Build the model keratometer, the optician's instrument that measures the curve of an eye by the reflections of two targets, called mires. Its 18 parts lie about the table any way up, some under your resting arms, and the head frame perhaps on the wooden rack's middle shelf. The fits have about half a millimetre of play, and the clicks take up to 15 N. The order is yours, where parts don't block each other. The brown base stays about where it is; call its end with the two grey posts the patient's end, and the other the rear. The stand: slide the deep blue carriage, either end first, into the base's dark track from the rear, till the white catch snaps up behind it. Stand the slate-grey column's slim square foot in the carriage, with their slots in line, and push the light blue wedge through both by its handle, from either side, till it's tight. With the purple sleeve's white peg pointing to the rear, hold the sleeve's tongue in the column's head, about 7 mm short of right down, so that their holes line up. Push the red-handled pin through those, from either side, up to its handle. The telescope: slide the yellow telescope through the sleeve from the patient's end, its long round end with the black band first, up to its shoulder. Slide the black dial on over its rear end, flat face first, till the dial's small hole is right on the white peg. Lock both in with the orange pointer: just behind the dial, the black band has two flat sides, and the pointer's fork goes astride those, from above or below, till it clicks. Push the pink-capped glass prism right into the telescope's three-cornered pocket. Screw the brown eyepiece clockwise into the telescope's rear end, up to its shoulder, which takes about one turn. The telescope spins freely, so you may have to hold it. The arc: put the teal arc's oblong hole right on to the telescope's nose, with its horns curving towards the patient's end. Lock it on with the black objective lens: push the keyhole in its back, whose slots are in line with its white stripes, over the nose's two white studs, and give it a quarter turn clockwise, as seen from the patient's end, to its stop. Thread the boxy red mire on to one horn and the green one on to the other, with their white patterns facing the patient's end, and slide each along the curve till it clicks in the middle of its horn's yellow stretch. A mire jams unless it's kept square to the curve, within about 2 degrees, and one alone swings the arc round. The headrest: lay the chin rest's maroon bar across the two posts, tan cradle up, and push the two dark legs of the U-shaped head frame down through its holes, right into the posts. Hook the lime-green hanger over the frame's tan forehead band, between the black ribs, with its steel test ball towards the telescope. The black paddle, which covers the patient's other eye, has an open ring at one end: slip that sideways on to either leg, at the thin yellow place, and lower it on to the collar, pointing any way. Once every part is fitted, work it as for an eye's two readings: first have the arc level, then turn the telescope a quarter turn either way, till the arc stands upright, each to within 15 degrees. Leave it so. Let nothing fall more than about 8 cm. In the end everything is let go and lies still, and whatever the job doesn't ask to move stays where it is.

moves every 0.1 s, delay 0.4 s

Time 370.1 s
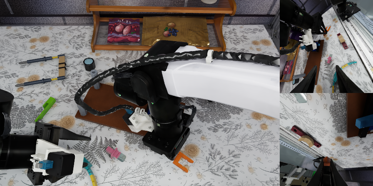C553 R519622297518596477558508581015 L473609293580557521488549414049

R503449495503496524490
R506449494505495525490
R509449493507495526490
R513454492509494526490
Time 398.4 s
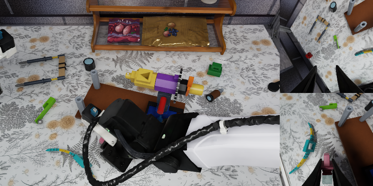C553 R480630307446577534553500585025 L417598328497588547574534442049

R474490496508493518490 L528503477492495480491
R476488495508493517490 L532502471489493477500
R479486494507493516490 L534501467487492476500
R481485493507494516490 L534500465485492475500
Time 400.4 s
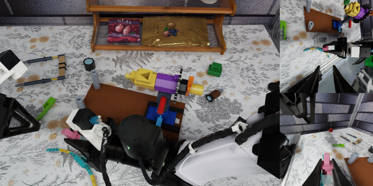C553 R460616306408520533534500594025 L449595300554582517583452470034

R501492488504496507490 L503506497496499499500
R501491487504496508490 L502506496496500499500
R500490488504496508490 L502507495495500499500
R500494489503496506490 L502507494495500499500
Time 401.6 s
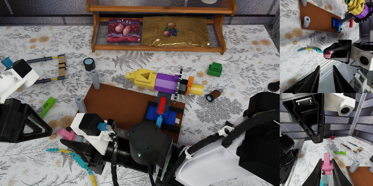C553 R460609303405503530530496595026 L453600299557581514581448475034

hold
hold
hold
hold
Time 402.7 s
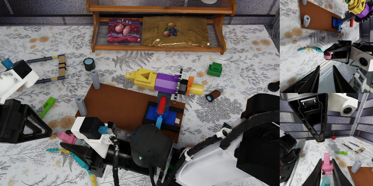C553 R460610301404503528528496596026 L453600299557581514582447476034

L509506511507498500500
L506504510506498500500
L504503510506498500500
L504502509505499501500
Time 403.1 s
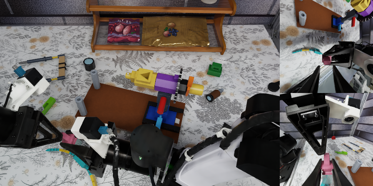C553 R460610301404503528528496596026 L457605299558581514581446476034

L504503507505500501500
L504504506504500501500
L503504506504500501500
R499498501 L501502505504499501500
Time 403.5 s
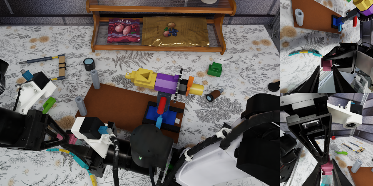C553 R460610301404503528528496596026 L460608299558580515581446476034

R499497501 L500500505503499501500
R499497501 L499500505503499501500
R499496501 L499499505503499502500
R499497501 L499499505503499502500
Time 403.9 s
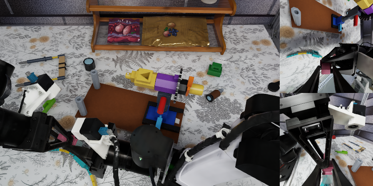C553 R460611301404504528527496596026 L461610299558580515580446475034

R499497501 L500499505503500501500
R499497501 L500498504503500501466
R499497501 L500498503502500500466
R499497501 L500498502502500500484
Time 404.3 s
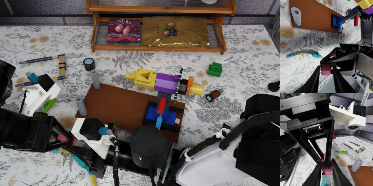C553 R460611301404504528527496596026 L461610299558580515581447475034

R499497501 L500498502502500500484
R499497501 L500498502502500500484
R499497500 L500499502
R499498500 L501499502
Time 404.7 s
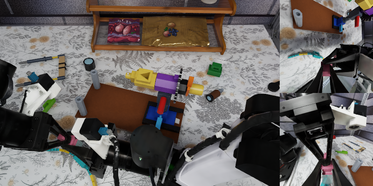C553 R460611301404504528527496596026 L461610300557581516581448475017

R500498500 L501499502
R500498500 L501499502
L501499502
R500498500
R500498500
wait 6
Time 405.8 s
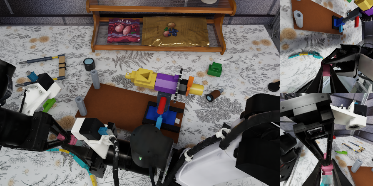C553 R460611301404504528527496596026 L461610300556581517582448474017

R500498500500500501514 L499499501
R499498500500500501512 L498499502500499500490
R500498500500500501510 L497499502500499501490
R501502499 L495501499498499502490
R512505496 L493501497497498503490
R521505493 L492501497497498503490
R534504490500501497500 L492500497497498504490
R541501489501501497500 L491499497497498504490
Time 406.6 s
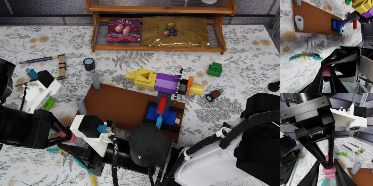C553 R459609302404501528528496596036 L461609302557580520582449473017

R532501498502505492500 L491498497497497504490
R521505508503510487500 L491498496497497503490
R513511518504515481500 L490499494496497503490
R511521522504518475500 L490499494496497504490
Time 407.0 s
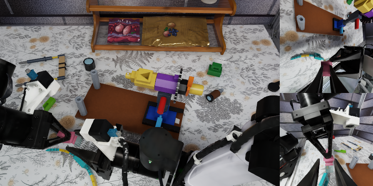C553 R464610300404503529529497596036 L461610302555581520582450474017

R510524524506518472519 L489499493495497504490
R512524523507518471519 L489498492495497504490
R516524522507518470511 L488498491495497504490
R519523521508517470500 L488499491495497505490
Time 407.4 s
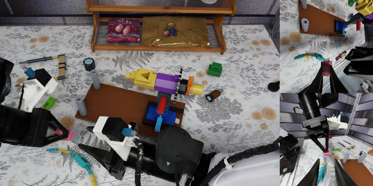C553 R472605300407506536536493593036 L459610303553582523584453475017

R521518520509516470500 L486498490495497505490
R523515519509516470500 L485497490495496506490
R526511517510515470500 L482497490495495507490
R528509516510514470500 L480497489495495508490
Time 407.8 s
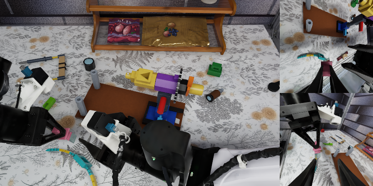C553 R473606306417522551547479586055 L457609303550583524586455477017

R530507515511514470500 L476496488495494510490
R531505514511514470500 L473496487495493511490
R532502513511513469500 L469494486495491513490
R533499513511513469500 L464493485495490514490
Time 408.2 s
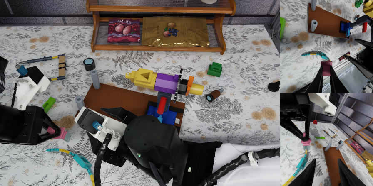C553 R476607310429532563552463577055 L455609304546585525589459479017

R534496513511512470500 L459491485496487516490
R535494512511512470500 L455489486497485516490
R536493511511512469500 L453487491500483515490
R536491510511512469500 L452485497502481514490
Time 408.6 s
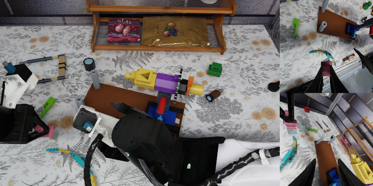C553 R482606314445540574550445567055 L449607304537589528593467485017

R534491510511511470500 L458485507504482511490
R533492509510511471500 L464485516506483507490
R529494508508509475500 L472488517505486505490
R526495509508509476500 L477491525505488502490
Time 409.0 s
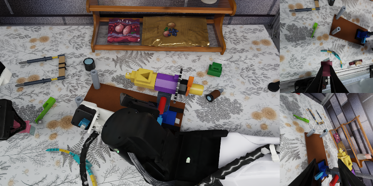C553 R489602318465542584541426554055 L436602305518591537598480500017

R524498510507508477500 L482493529503491501490
R521499510506508479500 L484494530503492500490
R518501510505507480500 L487493527502493500490
R515506513504506483500 L488495521501494500490
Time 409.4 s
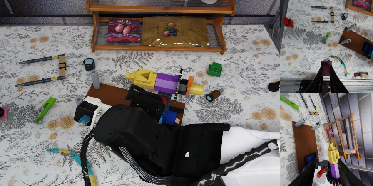C553 R495598320480539590530415544055 L426599311505588546598487515017

R514510515503506485500 L488496516499494500490
R512511516502505488500 L489499511498495501490
R509511514501504490500 L490499507497496501490
R507510512501503491500 L491499505497496501490
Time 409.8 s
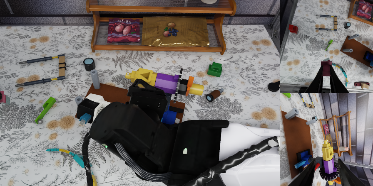C553 R498595322488536592523410538055 L422598320501587549597487521017

R506510512501503492500 L491499504497496500490
R506511511501503492500 L492500503497496500490
R506511511501502492500 L492501503496496500490
R506510509500502492500 L493500501496496500490
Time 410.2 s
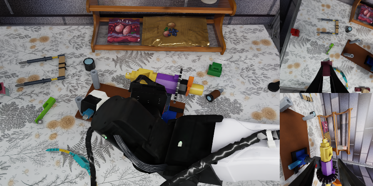C553 R500596326493535593518408536055 L420598326499587550596487524017

R506510507500502492500 L493499499497497500490
R506512504499502492500 L494499496497497500490
R505511503499501493500 L495499495497497500490
R506510503499501493500 L496499495497497500490
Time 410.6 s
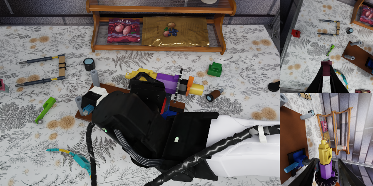C553 R500597328495534594517408534055 L419598328498587549596488525017

R506510503499501493500 L496499495497498500490
R505510502499501494500 L497500494497498500490
R504509501499501495500 L498502494497499500490
R504506500500501496500 L499503494497499500490
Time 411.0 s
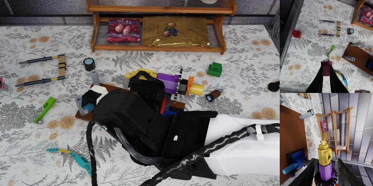C553 R500597329495534594517407534055 L418598329497587549596488526017

R504504500 L500502496
R504503500 L500501498
R503502500
hold
